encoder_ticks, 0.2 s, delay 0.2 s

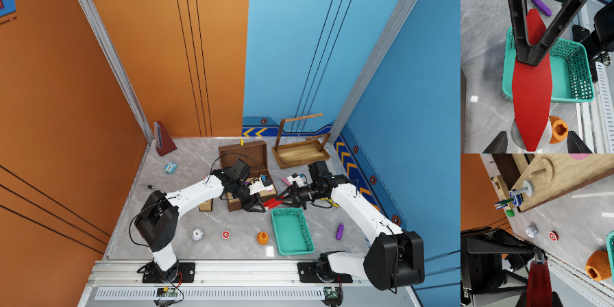R joints 8 75 55 -54 -55 34, 226 -136 175, 5 83 -56, -29 -53 -80, 19. L joints -45 99 75 -35 43 22, 211 -64 156, -22 -75 -63, -93 -3 37, 50. Camera -127 59 879, 65 1 -76, 0 -100 -1
2136,2896,2677,1431,1428,2433,19,1536,3173,2898,1644,2541,2299,50

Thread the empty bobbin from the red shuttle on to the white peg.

2136,2896,2677,1431,1427,2433,0,1529,3194,2883,1708,2552,2284,10
